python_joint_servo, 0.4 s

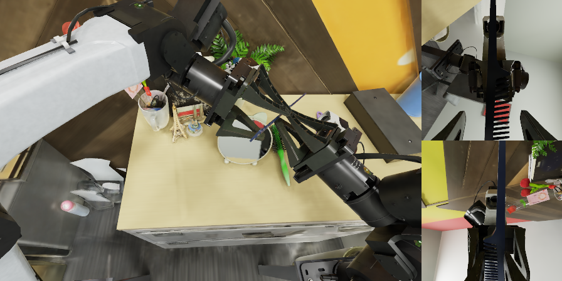R joints 32 37 15 33 -8 108, 239 -135 297, 76 63 19, -4 33 -94, 22. L joints -41 115 111 -55 72 -45, 230 -105 304, -51 -82 -26, 4 -33 94, 63. Camera 50 9 556, 52 -7 -85, -7 -100 3
right.servo_j([0.558, 0.643, 0.259, 0.576, -0.133, 1.888])
right.gripper.move(0.022)
left.servo_j([-0.717, 2.014, 1.944, -0.954, 1.257, -0.778])
left.gripper.move(0.063)

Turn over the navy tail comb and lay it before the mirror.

right.gripper.move(0.000)
left.servo_j([-0.724, 1.970, 1.904, -0.935, 1.235, -0.804])
left.gripper.move(0.062)
